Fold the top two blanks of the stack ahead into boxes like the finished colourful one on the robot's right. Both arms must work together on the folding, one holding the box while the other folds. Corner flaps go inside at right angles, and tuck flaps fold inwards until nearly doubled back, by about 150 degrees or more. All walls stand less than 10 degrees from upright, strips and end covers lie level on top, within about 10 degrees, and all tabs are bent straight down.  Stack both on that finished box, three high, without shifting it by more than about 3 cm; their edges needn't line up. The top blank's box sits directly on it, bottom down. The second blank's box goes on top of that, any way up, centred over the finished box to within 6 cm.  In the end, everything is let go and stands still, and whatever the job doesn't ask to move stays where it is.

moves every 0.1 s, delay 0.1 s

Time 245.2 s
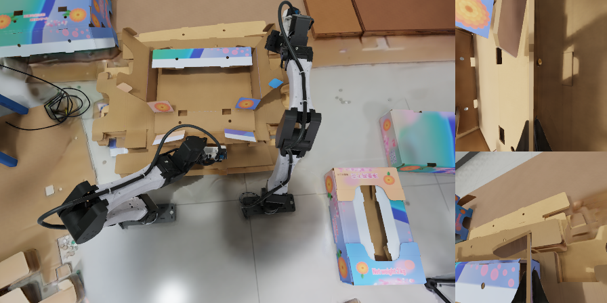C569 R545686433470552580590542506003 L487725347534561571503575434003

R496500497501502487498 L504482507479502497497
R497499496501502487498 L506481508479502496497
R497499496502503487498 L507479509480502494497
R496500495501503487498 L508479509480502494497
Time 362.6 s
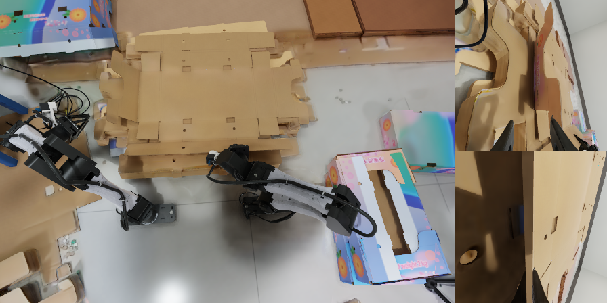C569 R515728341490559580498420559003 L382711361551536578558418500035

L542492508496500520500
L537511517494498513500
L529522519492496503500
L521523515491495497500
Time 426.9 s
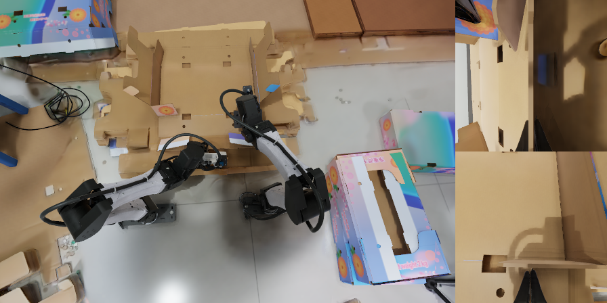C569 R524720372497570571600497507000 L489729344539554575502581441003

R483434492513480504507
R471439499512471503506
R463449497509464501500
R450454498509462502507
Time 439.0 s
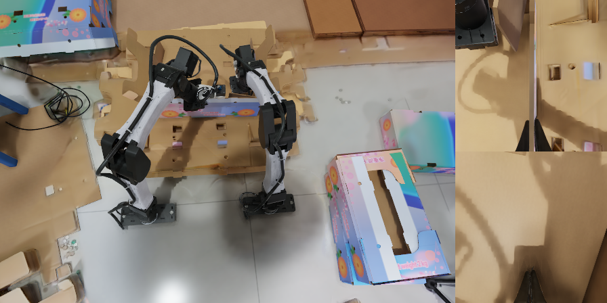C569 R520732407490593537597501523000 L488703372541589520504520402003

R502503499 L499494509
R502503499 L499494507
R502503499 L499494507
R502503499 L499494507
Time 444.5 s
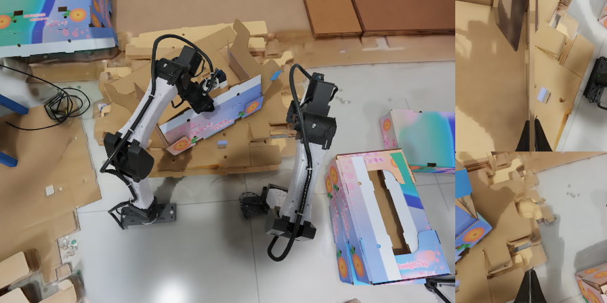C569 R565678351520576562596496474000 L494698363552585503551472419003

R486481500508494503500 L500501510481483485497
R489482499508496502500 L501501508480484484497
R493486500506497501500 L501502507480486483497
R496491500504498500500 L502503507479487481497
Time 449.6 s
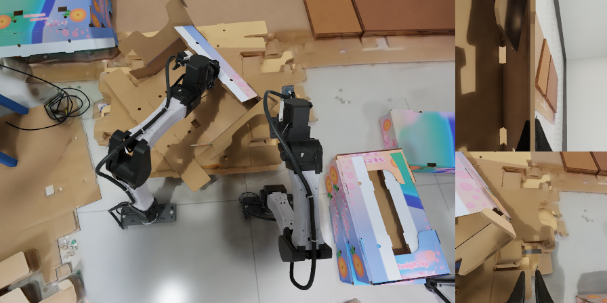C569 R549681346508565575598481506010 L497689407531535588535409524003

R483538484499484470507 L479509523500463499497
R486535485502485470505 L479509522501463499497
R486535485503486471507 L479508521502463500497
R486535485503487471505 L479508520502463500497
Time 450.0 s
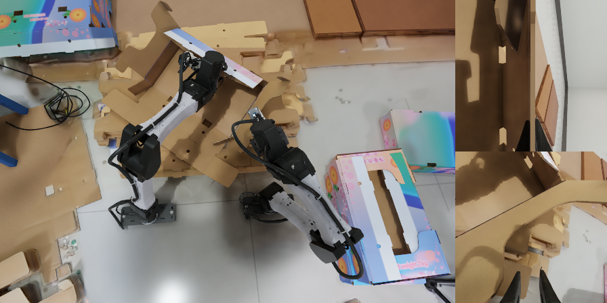C569 R537693340504564577583455533019 L495689413506537593526410534003

R485534487504487472507 L478508517503463499497
R483533489505487473505 L478507514504463498497
R482534489505486473508 L477506511504464499497
R480533489506485474506 L478506510505464499497
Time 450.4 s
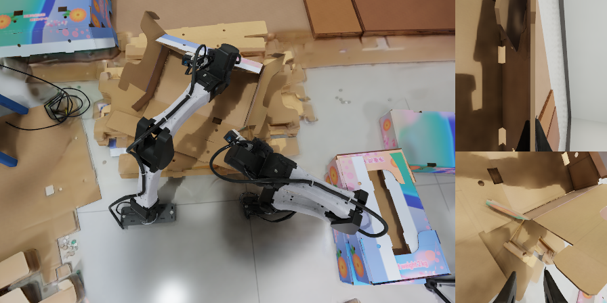C569 R528704334503561579556433550028 L493689417480540590516411543003

R479533488506484475507 L482506508507472499497
R479533488505483474505 L487506506509480499497
R479534488505482474507 L489507502506486500497
R477534488504481475505 L492508501504490501497
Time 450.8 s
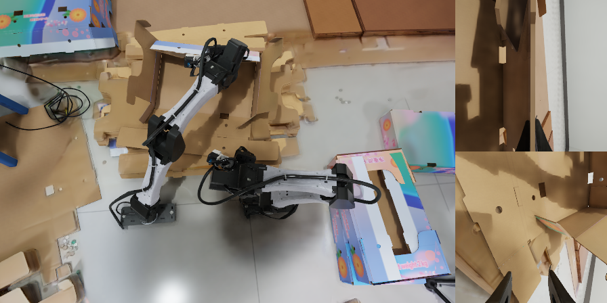C569 R517715328501558581523421557037 L489688419463538585505410543003

R488523493504487481500 L494512502503491502497
R500512498503494487500 L496515503502493502497
R506504502503498493500 L497514502502494502497
R506503503503499495500 L496508501501495502497
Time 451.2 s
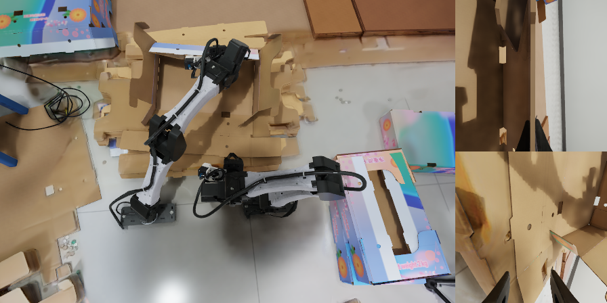C569 R511722326499557582503418558040 L488689419459536584503409541003

R507503502503499495500 L496503499501497502497
R507503502503499496500 L498503499
R505503502502500497500 L498502499
R504501501 L499503499
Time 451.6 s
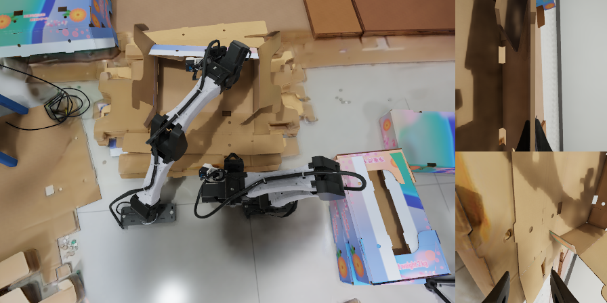C569 R512722326500556583500417556040 L488690420456534583502408539003

R502501501 L499502499
R502501501
hold
hold
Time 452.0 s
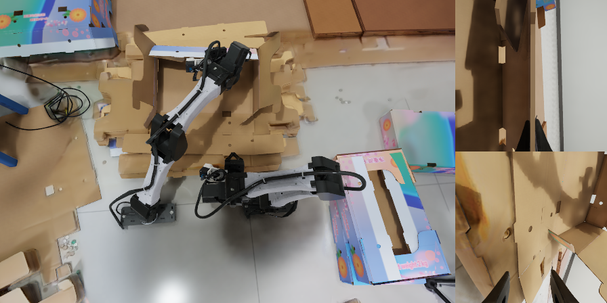C569 R513722326500555583499417555040 L488691419455534583502408539003

hold
L500498499
L500498499
L500497499
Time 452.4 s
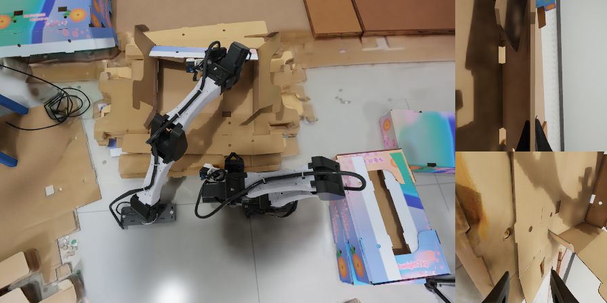C569 R513722326500555583499417555040 L487691419455535582502408540003

L500497500
L500496500
L500497500
L500496500
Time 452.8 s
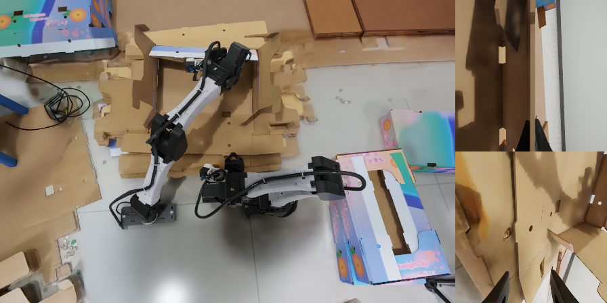C569 R513722326500555583499417555040 L488692419455535582503408540003

L500496500
L500496500
R501506503504499499500 L500503502503500499497
R503512507509499499500 L500510505505500499497
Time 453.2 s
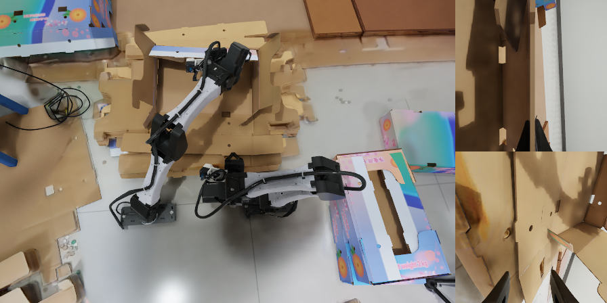C569 R513723326500555584499416555040 L488692420456534583503408540003

R504514511513498499505 L498518505507498498497
R504513513515498498505 L496519504507497498497
R503505510511499498500 L494517503507497498497
R503498507507500497500 L493513502507497498497
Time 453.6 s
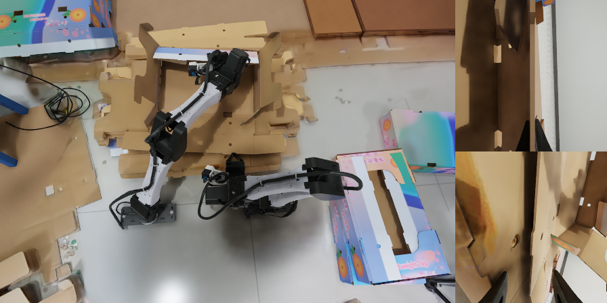C569 R514729329498546589498411546045 L489698422457529585502406533003

R500496504504500499500 L493509500506497499497
R499497502 L494503499504497499497
R499498502 L494501499503497499497
R499498501 L494501500504497499497
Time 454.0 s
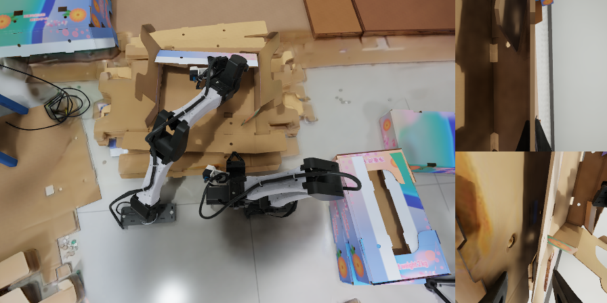C569 R515729330499543590496410542045 L489703423457525587502404528003

L494504500504497498497
L494506500504497498497
L494507500504497498497
L495506500504497498497
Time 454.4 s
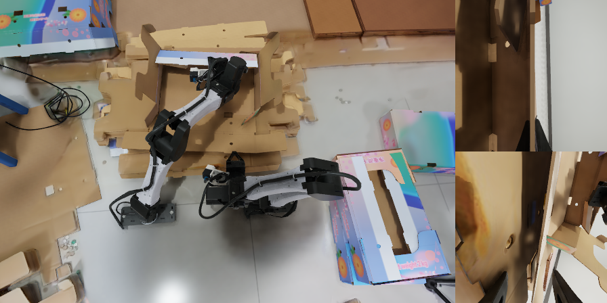C569 R514728330499542591496409542045 L489704424457522587502403526003

L495504500502497498497
L496503499502497498497
L496503499502497498497
L495503500501497498497
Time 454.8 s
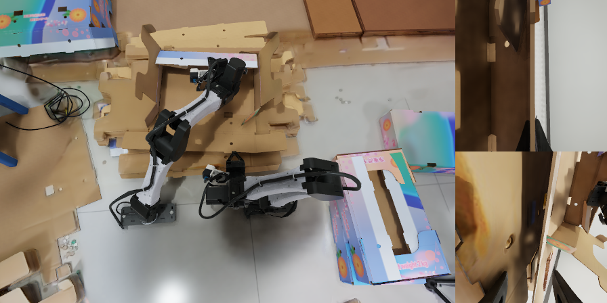C569 R514728330499542591496409541045 L489704424457521588502403524003

L495503500502497498497
L496503500502498498497
L497503500
L498503500
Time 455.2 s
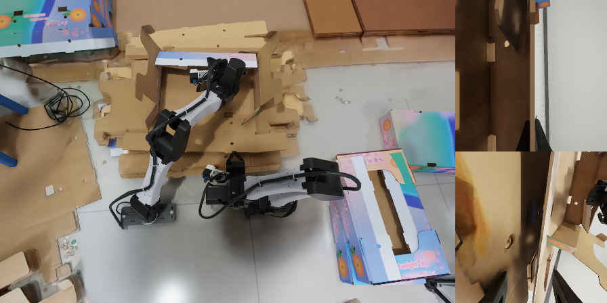C569 R514728330499542591496409541045 L489704423455520587501403523003

L499502501
hold
hold
hold
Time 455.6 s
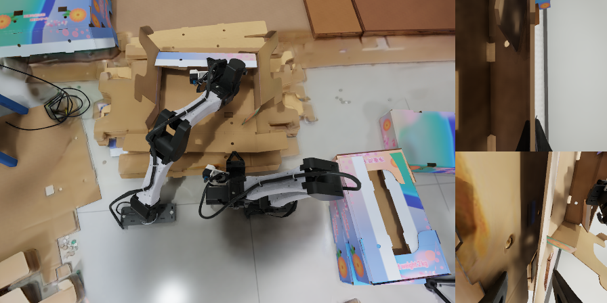C569 R514728330499542591496409541045 L489705423455520587501403523003

R499501511500500500495
R499501522500500500495
R503502529500498495491
R506505528498495487493
R505509516497493483500
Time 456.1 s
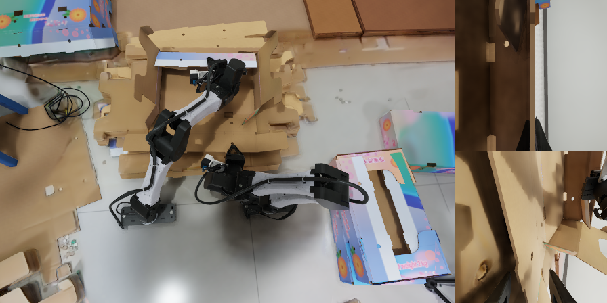C569 R513727338499539592513409539036 L489705423455520587500403523003

R502511512496492483493
R499510512496493489493
R499508514496494492500
R499509510496494492500
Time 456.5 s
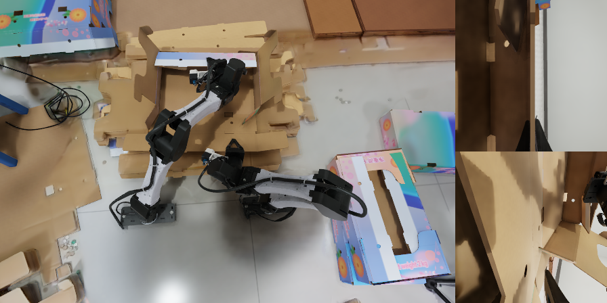C569 R514727344500539592505408539028 L488705423455520587500403522003

R498510504496494493500
R498509499497494494500
R498508498497495496472
R498506498498497497472
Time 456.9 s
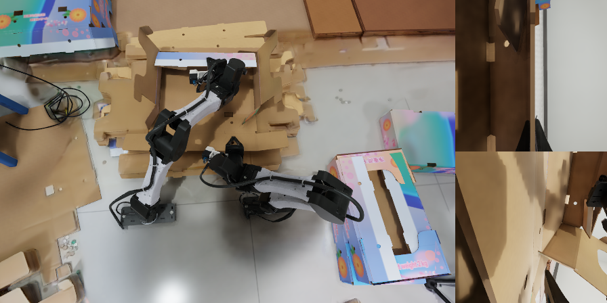C569 R514728347500541591499409541018 L488705424455520587500403522003

R498505498498497499492
R498505498498497498500
R498505498498497498500
R498505498498497498500
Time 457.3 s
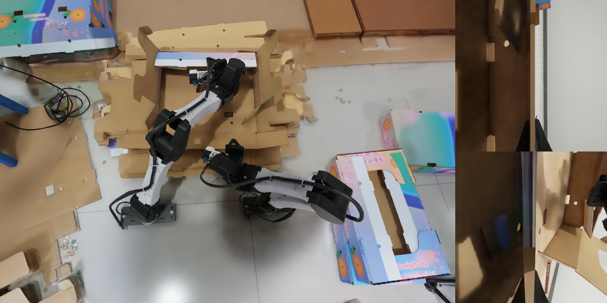C569 R514728347500541591500409541003 L488705424455520587499402522003

R499503499494497498498
R499502501490498499498
R497497502487498500498
R495493504487498502498
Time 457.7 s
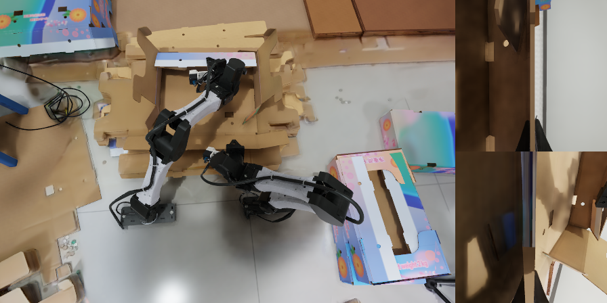C569 R514730347500547588499412547003 L488705424455520587499402522003

R495491504487498503498
R495491504487499503498
R494491504487499503498
R494491505487500504498
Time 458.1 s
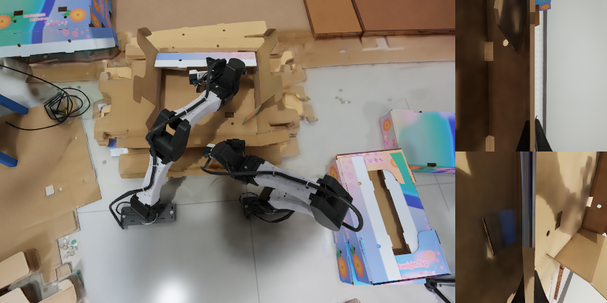C569 R515729347499560580498420560003 L488705424455520587498402522003

R494491504492500504498
R494492503496500504498
R495493502
R496492503
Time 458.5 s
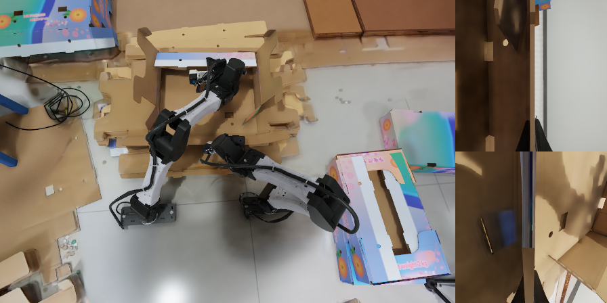C569 R515729348499567574499426567003 L488705424455520587499402522003

R496491503
R496491503
R496492503
R496493503
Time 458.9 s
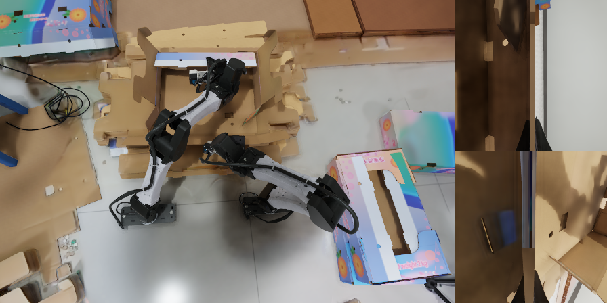C569 R514729348499569573499427569003 L488705424455520587500402522003

R497493503
R498494503
R498495502
R499496502
